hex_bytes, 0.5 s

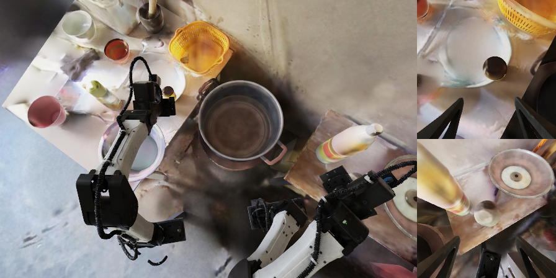R 381 638 -6, 60 77 20, 43 -10 -90, 93. L -224 742 324, 1 82 57, 100 0 -2, 85. Camera 826, -5 97 23, 100 5 0

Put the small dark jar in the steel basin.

7FE8048068108007FB0008068017FD8127FA802199
